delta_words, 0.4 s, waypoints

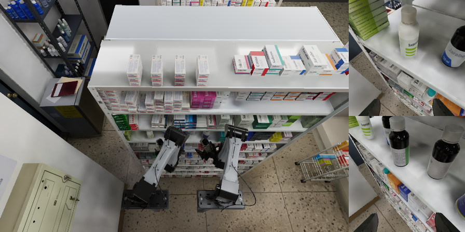R 177 1143 432, -65 46 61, 69 1 72, 67. L -89 1142 426, -49 50 71, 83 1 56, 61. Camera 1226, 1 86 51, 100 -1 0

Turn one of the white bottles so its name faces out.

R left 23 down 38 away 16 tipaway 6 ccw 5 tipleft 7 close 1 L left 8 down 39 away 27 tipaway 7 ccw 4 tipleft 5 close 1
